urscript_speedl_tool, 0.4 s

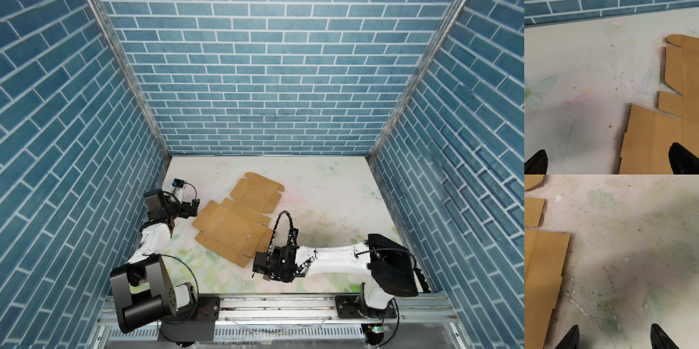R 100 818 287, 12 82 56, 96 5 -28, 54. L -300 748 484, 16 56 81, 98 -2 -18, 92. Camera 888, 1 77 64, 100 -1 0

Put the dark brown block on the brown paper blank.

speedl(in_tool([-0.081, -0.071, -0.049, -0.02, -0.16, 0.04]), a=5) # right
rq_move(107) # right
speedl(in_tool([-0.001, 0.000, 0.000, 0.00, 0.00, 0.00]), a=5) # left
rq_move(0) # left
